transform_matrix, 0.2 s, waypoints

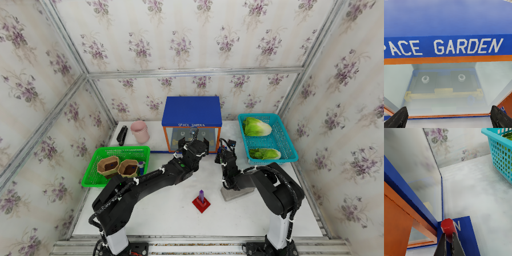R 453 -156 79, 94 -2 -35, -12 -96 -24, 7. L 430 5 209, 95 -5 -32, -6 -100 -1, 95. Camera -60 -4 860, 66 2 -75, 0 -100 -3
right matrix: 0.332 -0.116 0.936 0.453 -0.267 -0.963 -0.024 -0.156 0.905 -0.242 -0.351 0.079; gripper: 0.007
left matrix: 0.318 -0.058 0.946 0.430 -0.032 -0.998 -0.051 0.005 0.948 -0.014 -0.319 0.209; gripper: 0.095

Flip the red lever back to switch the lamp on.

right matrix: 0.350 -0.104 0.931 0.471 -0.253 -0.967 -0.013 -0.155 0.902 -0.231 -0.365 0.077; gripper: 0.006
left matrix: 0.319 -0.067 0.945 0.430 -0.036 -0.998 -0.059 0.006 0.947 -0.016 -0.321 0.209
